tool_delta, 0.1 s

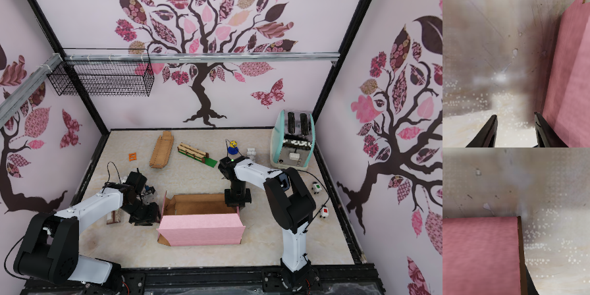R 68 849 400, 2 98 -19, 100 -1 3, 9. L -257 845 344, 35 94 -1, 94 -35 3, 42. Camera 879, 0 76 65, 100 0 0

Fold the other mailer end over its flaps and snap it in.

R498499500500500501491 L509522499497502500501
